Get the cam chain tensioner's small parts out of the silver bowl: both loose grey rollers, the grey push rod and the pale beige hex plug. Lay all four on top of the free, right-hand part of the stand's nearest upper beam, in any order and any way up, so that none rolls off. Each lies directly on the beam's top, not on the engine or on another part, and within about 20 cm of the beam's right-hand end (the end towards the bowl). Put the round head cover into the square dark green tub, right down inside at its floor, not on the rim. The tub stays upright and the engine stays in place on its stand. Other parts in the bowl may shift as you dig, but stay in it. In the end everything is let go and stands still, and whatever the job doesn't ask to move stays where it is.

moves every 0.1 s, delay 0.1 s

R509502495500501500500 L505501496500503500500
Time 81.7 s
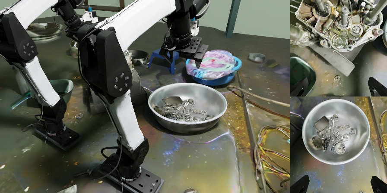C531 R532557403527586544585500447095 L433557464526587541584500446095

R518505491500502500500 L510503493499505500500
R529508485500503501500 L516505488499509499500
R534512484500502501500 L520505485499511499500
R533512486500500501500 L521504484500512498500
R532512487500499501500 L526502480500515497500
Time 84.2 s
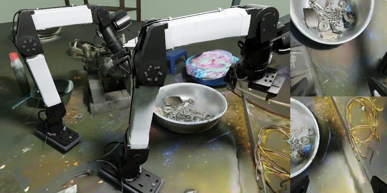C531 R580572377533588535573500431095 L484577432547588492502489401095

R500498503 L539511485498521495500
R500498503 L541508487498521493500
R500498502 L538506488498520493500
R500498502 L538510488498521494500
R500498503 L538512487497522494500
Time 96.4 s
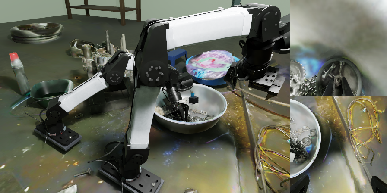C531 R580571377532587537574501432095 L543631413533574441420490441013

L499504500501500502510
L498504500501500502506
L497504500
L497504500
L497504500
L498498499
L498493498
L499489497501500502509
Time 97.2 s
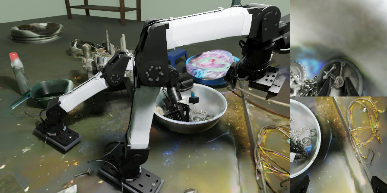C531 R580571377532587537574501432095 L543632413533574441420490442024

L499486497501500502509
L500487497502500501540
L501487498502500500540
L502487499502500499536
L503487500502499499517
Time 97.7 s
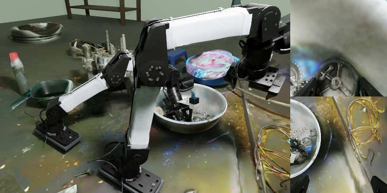C531 R580571377532587537574501432095 L542631412531574441420487442073

L504487501502499498508
L504486501
L504486501
L504486501
L504486500
L504486500
L504486501
L504486500
L504486500
L504486500
L504486500
L504486500
L504489501
L504492500
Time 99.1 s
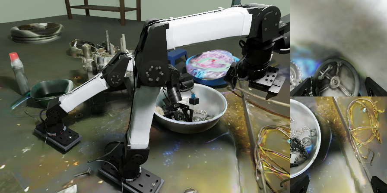C531 R580571377532587537574501432095 L542632412530575441420487442085

L504493501501500497500
L503496501
L503498501
L502498500
L502500500
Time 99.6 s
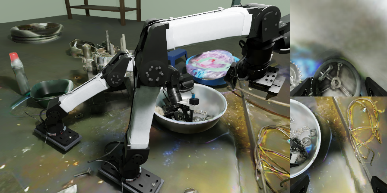C531 R580571377532587537574501432095 L542632412531575442420487441085

L502502501
L502501501
hold
hold
hold
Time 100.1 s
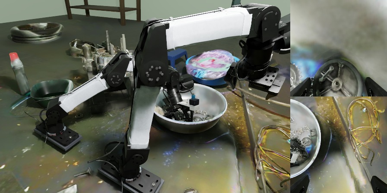C531 R580571377532587537574501432095 L543633412532575441420488442085

L500500500
L500500500
hold
hold
L499500500500500500495
L499500500500500500495
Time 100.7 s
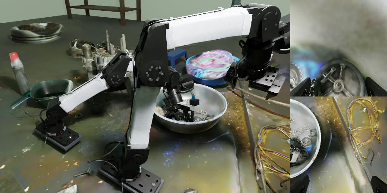C531 R580571377532587537574501432095 L543633412533574442420490442085

L499500500500500501490
L498499499500500501490
L497499500500500501490
L498499500499500501490
L498499500499500501495
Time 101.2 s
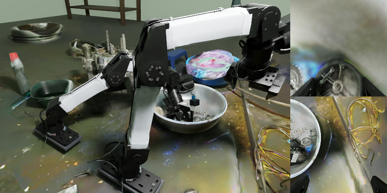C531 R580571377532587537574501432095 L544634412533574442419490442073

L498499500500500501495
L498499500499500501495
L498499500499500501505
L498499500
L498499500
L498499500
L498499500
L498499500
L498499500
L498499500
L498499500
L498499500
L498499499
L499499499
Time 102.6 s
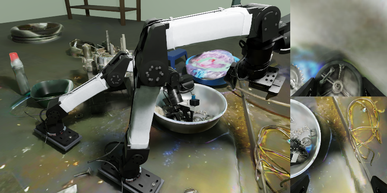C531 R580571377532587537574501432095 L543633412533574442419490442073

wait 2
L498493502500498501500
L496487504500496501500
L493475508500492500500
L490464510501489500500
L487447517502484498500
L491432524504481494500
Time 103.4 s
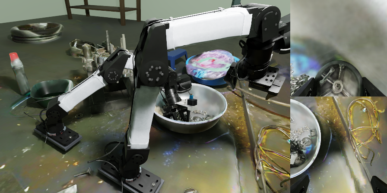C531 R580571377532587537574501432095 L538632411530575442424483438073

L488423526506477492500
L486422525508474490500
L477429520508473492500
L474436518509472492500
L470441519509471493500
